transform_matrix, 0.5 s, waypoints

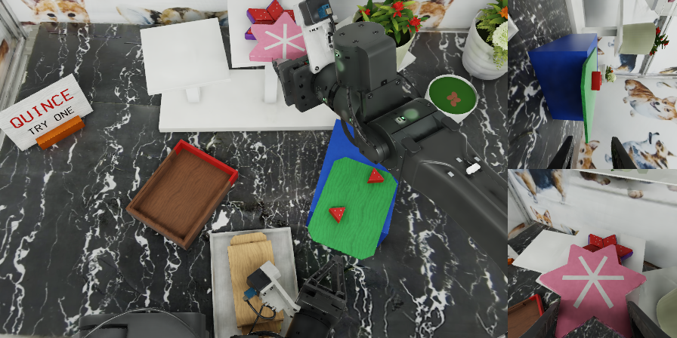R 447 -47 278, 80 43 -43, 47 -88 1, 65. L 176 -111 94, 91 -41 -10, 9 -6 99, 35. Camera -17 6 836, 44 1 -90, 2 -100 -1
right matrix: 0.377 0.474 0.796 0.447 0.209 -0.881 0.425 -0.047 0.902 0.006 -0.431 0.278; gripper: 0.065
left matrix: 0.411 0.086 0.908 0.176 0.912 -0.063 -0.406 -0.111 0.022 0.994 -0.104 0.094; gripper: 0.035

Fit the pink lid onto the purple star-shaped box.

right gripper: 0.050
left matrix: 0.387 0.052 0.921 0.183 0.922 -0.010 -0.387 -0.117 -0.011 0.999 -0.052 0.087
